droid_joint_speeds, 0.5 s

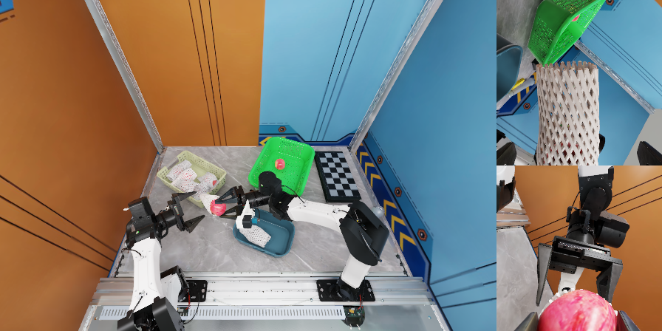R joints 49 101 66 30 -55 -72, 205 146 254, -25 97 -6, 36 15 92, 59. L joints 26 49 32 -26 76 -88, 237 236 219, 58 -80 -17, 59 27 77, 94. Camera -135 50 879, 65 0 -76, 0 -100 0

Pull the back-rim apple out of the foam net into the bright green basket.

[0.00, 0.00, 0.00, 0.00, 0.00, 0.00, 0.83, -0.29, 0.14, -0.01, 0.21, -0.05, -0.05, 0.05]
